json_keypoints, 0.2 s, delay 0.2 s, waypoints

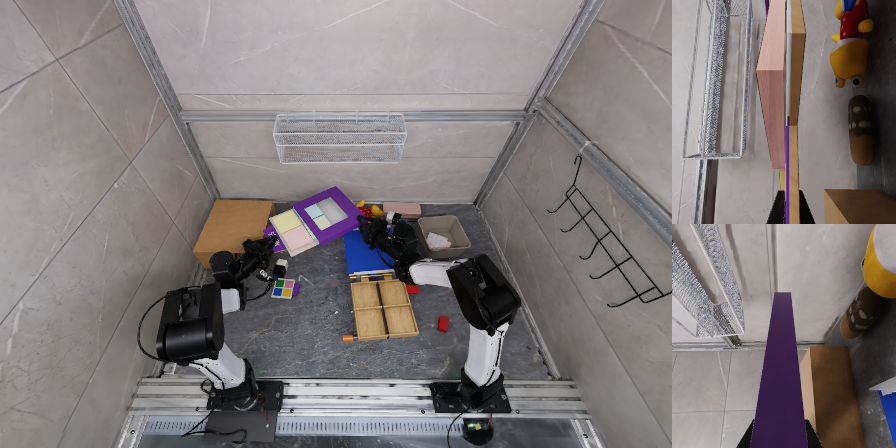R 477 -20 200, 76 65 -3, -2 -2 -100, 23. L 403 261 192, 81 -59 -1, -2 0 -100, 3. Camera -122 54 892, 65 1 -76, 1 -100 0
{"right": {"points": [385.3, -97.5, 203.8, 477.2, -19.3, 221.3, 476.2, -20.3, 178.3]}, "left": {"points": [306.2, 331.7, 193.1, 403.2, 261.2, 180.0, 403.5, 261.3, 203.4]}}

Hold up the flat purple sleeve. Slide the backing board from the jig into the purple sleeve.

{"right": {"points": [370.7, -75.9, 205.1, 460.7, 4.0, 210.6, 460.2, 3.4, 190.6]}, "left": {"points": [305.7, 328.8, 193.2, 402.9, 258.6, 181.6, 403.2, 258.6, 201.6]}}
